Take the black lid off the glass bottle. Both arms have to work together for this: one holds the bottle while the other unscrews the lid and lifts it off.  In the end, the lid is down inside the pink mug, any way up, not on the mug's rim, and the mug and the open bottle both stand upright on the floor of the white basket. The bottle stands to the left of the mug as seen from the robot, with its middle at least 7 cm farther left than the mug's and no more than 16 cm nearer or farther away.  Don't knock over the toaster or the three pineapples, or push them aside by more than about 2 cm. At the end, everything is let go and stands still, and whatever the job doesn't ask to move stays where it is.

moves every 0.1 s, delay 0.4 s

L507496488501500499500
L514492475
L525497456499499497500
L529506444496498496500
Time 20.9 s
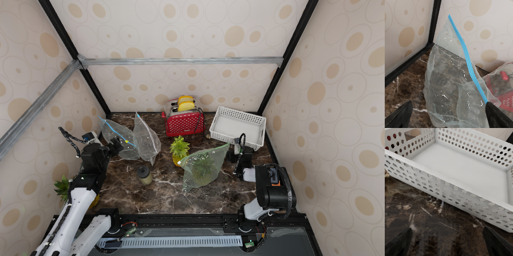C550 R567710379507552585598481504093 L399664361479537591589469533094

L529527449489497498500
L524543459484495502500
L526558471482493509500
L529562476484493514500
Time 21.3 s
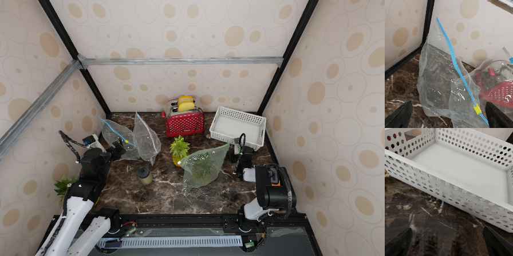C550 R567710379507552585598481504093 L408659353486533593590465526094

L529567474491494518500
L526565471498494519500
L515561467507496517500
L508555468514497514500
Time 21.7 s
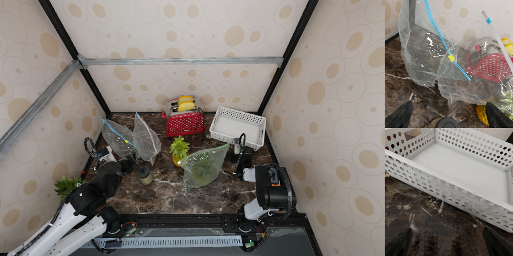C550 R567710379507552585598481504093 L425669341496544590592466521094

L495548475517498512500
L490541482518499509500
L487525491516498505500
L490515496514499503500
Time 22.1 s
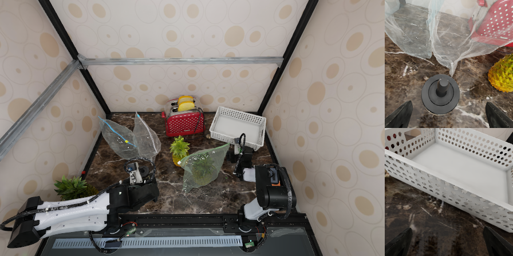C550 R567710379507552585598481504093 L441694330492552585598489516094

L493501500511499500500
L494495502509500501500
L493491503507501502500
L492491503506501505500
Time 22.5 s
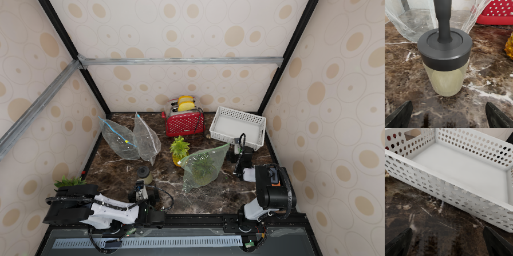C550 R567710379507552585598481504093 L440712323486543589599502515094

L492491503506502507500
L492491503505502507500
L492492503504502508500
L493494502503501507500
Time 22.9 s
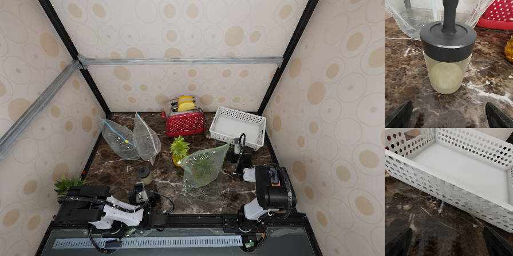C550 R567710379507552585598481504093 L440713322486540590599496517094

L495495501502501505500
L497497500501500503500
hold
hold
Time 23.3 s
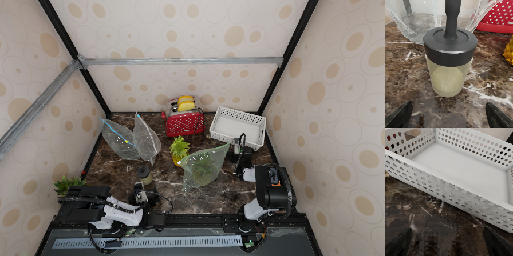C550 R567710379507552585598481504093 L439712323486537592599497516094

hold
hold
L502501500
L502501500
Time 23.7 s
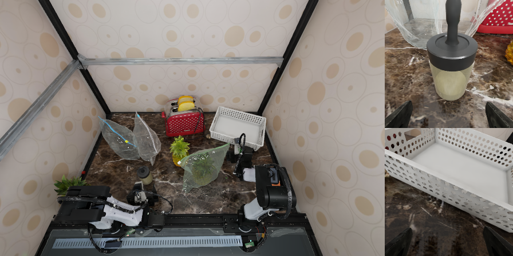C550 R567710379507552585598481504093 L438711323485534593599501515094

hold
hold
hold
hold
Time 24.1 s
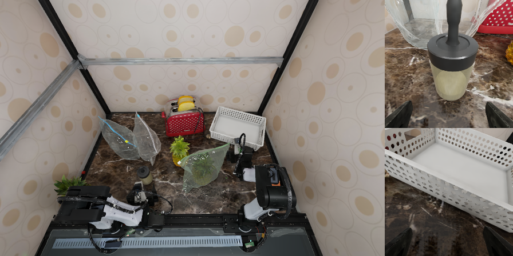C550 R567710379507552585598481504093 L438711323485534593599501515094

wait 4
L500499509503496501500
L499496518507492502500
L497499529513487504500
L497501534518484505500
L499503531517487504500
L501501526515491501500
